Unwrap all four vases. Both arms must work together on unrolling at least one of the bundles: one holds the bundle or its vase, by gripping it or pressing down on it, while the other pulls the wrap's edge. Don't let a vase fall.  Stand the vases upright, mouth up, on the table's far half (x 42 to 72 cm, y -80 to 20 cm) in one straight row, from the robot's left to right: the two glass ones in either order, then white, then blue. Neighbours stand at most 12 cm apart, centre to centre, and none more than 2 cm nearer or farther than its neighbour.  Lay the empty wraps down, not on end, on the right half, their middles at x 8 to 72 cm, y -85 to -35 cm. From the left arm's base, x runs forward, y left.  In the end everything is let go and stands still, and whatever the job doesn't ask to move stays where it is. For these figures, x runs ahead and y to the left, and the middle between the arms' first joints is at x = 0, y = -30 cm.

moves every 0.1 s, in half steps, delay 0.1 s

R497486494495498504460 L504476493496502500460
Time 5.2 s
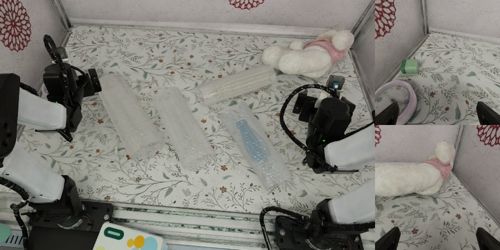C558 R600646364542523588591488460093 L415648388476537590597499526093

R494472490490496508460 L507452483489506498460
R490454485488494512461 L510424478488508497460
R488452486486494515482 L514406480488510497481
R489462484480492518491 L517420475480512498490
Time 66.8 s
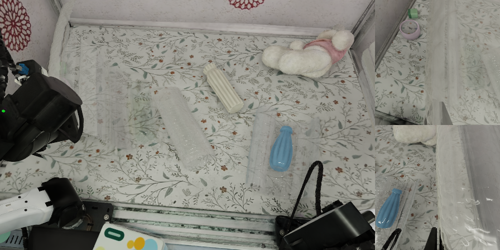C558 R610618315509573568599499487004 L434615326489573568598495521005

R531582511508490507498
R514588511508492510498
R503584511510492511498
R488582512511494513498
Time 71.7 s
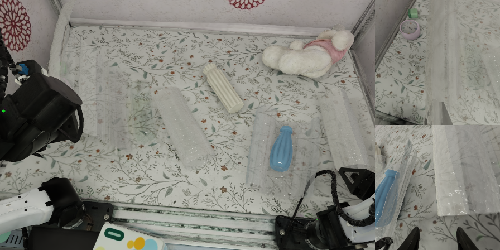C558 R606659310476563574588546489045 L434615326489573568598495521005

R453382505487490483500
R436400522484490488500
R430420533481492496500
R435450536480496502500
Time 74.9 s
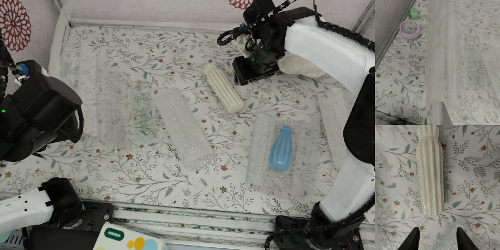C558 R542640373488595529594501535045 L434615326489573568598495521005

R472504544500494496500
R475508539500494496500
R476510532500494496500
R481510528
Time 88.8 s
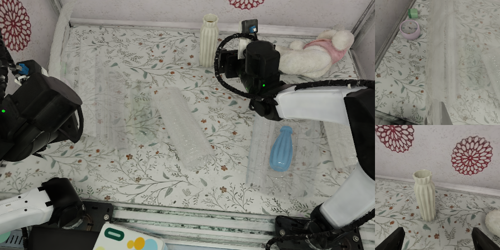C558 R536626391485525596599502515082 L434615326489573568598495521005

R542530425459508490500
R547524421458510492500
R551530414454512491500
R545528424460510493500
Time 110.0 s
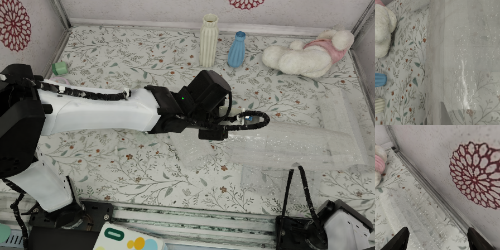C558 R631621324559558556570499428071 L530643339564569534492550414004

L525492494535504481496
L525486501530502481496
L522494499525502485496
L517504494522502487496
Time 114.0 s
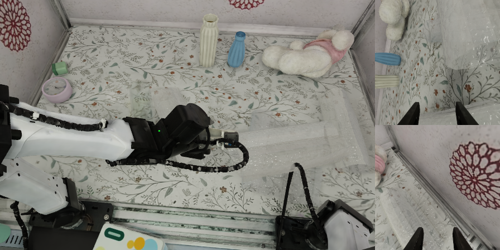C558 R631621324559558556570499428036 L516645336556562554504564423044

R439488501496476502500 L468434546487448490500
R424486499495470504500 L471440541490454489500
R411488496492464505500 L471442541492456490500
R407498496489462507500 L471442541492456490500
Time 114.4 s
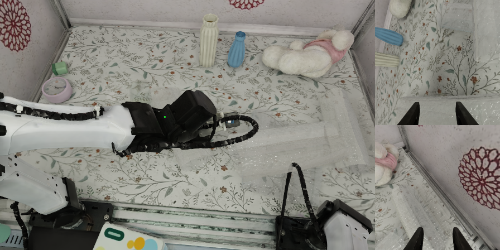C558 R623617324554557562576499436036 L511641340543569558519556419044

R410504495486464508500 L475444539494458490500
R406506493485464510500 L473452538493458489500
R407504489485464510500 L471462537493456489500
R412502488486466508500 L471468537494458490500
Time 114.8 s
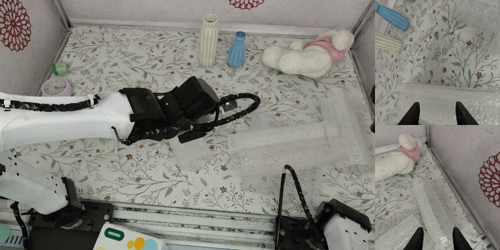C558 R610613325540559570588498452036 L507637343534574559533549420044

R413502486486466508500 L471472537496458486500
R410506484486466508500 L470472536497458485500
R417506483487470506500 L472472535499458483500
R419508480487476506500 L471470537499456483500
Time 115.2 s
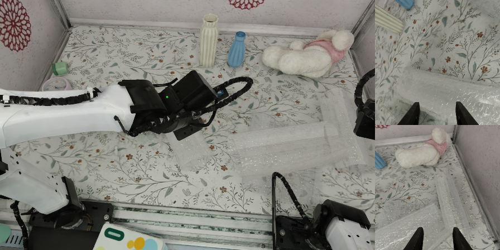C558 R595611326522563575596498473036 L501638344524578558547543423044

R423510478488480505500 L470470538498454480500
R443512478489490503500 L476470537501460482500
R451514476492496502500 L473474538500456481500
R454514475492500502500 L470476536498454480500
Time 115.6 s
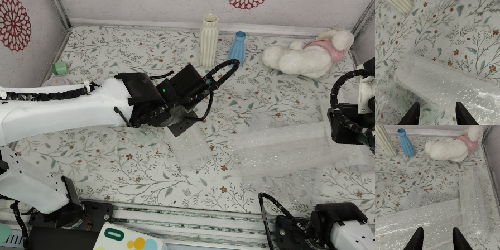C558 R580611324505566575600499493036 L496639346516581556563536431044

R441514474493496500500 L464476541496448479500
R440514476493498500500 L460480539493446480500
R445518479494502499500 L465480535493448480500
R447520483495504497500 L470482531495452481500
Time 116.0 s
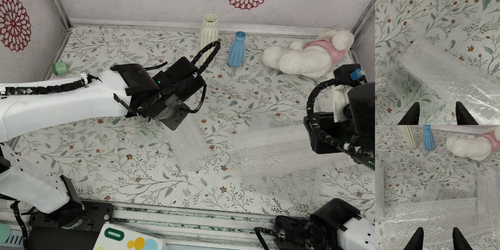C558 R565612320493568573600501509036 L489639349507584554579528445044

R461516487498508496500 L477482528497460482500
R459510490499506497500 L481482528499464483500
R453508489501504498500 L480480530499464483500
R440508488501498498500 L482480531500464484500
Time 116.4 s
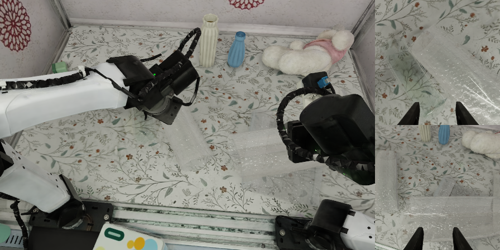C558 R553614317488570570599500516036 L483641350501587549589521460044

R460508493 L488478528503472488500
R461510495501500498500 L488480528503472488500
R452510495503496499500 L485480529501472487500
R431510492504490500500 L479482532499468486500
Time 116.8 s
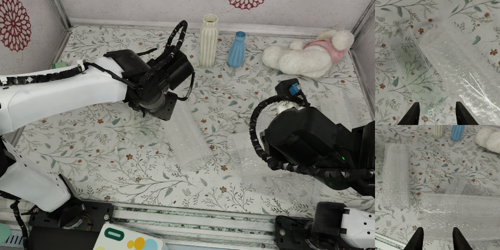C558 R542616315484572567597499524036 L479641352497590544595516474044

R446508496504494500500 L487480530503474488500
R449518500503498502500 L487482530502474489500
R447526499505498503500 L485482529500472488500
R436536495505494503500 L478482533498468487500
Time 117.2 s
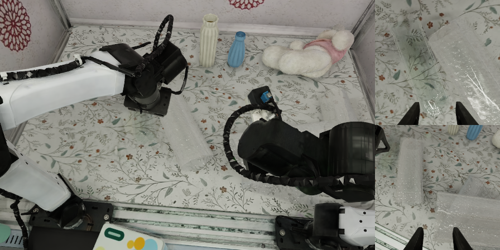C558 R532619313480573565595499530036 L476642353495592539598512484044

R455534497 L485480529502474489500
R461548500505500499500 L486482527503474490500
R459554499505500499500 L485484529502474489500
R448568497505498496500 L479486532500468488500
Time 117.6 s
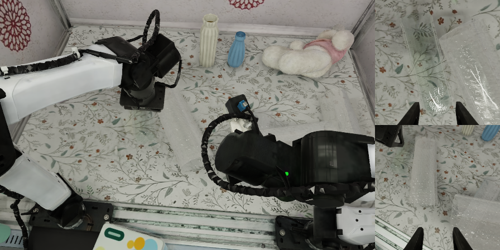C558 R521624311475572564593501536036 L472643354493594534600508497044

R462556501 L483484532503474490500
R462554501505502499500 L484484528503474490500
R458556501506500501500 L483484529502474489500
R450570498505498499500 L476484532499470490500
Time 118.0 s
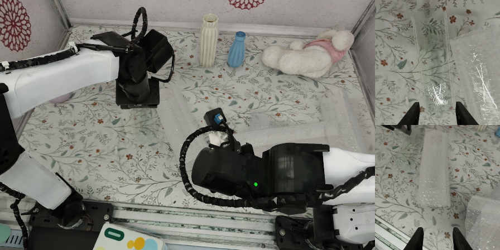C558 R514631311473573563592500539036 L469643355492595529599505509044

R465560500 L482484531502476492500
R470560503 L493484524506484494500
R472566504504500500500 L501482522508492495500
R472578504 L503482523508494498500
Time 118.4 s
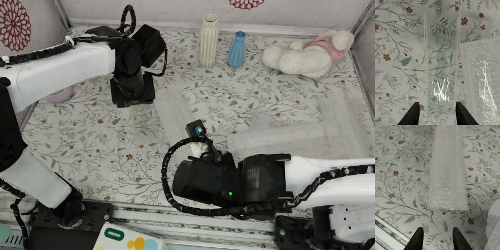C558 R505640310471572563591501541036 L466644356492597525598503519044

R486566504 L502482524510496499500
R492556505 L502480524510496499500
R500550507 L498482522510496499500
R507554509505500496500 L499488518509498501500
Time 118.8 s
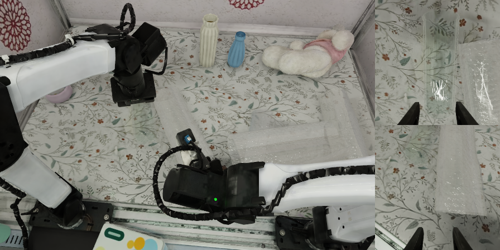C558 R501648310470572563591501542036 L466642357493597525598501520044

R511554509504502493500 L497494512506498501500
R511546509504502493500 L499496509
R512540507503500495500 L500496507
R518538506504500493500 L500498504
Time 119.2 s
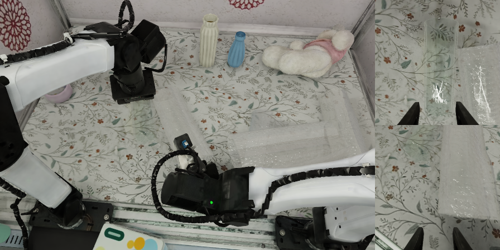C558 R499654311469571563591502542036 L466642358493596527598501521044

R519538507502502492500
R519540507503502490500
R521540508502502489500
R524536507502502489500
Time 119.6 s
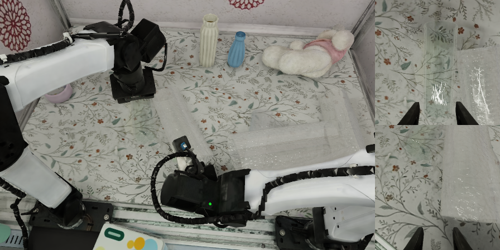C558 R498657311468571563590503543036 L466641359493596528598501521044

R525528505502502489500
R526526504502502489500
R527526502502502489500
R528526503502502489500
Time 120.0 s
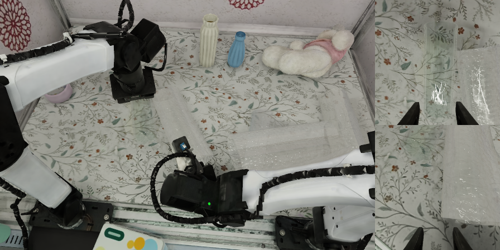C558 R497657312467570563590503543036 L466641359493596528598501521044

R528526503502502489500
R524522503502502489500
R514510504501502494500
R510502503
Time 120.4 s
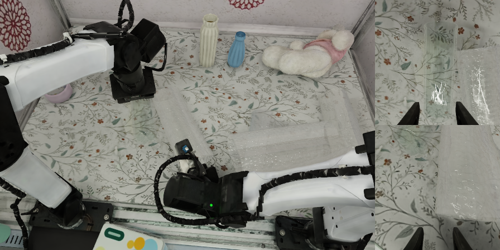C558 R500660311470572563590500543036 L466641359493596528598501521044

R507500504
R506500501
R503498502
hold
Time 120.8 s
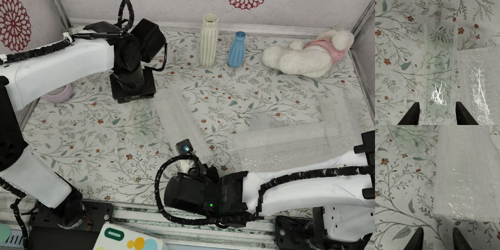C558 R500661312471572564591500542036 L466641359493596528598501521044

hold
hold
hold
hold
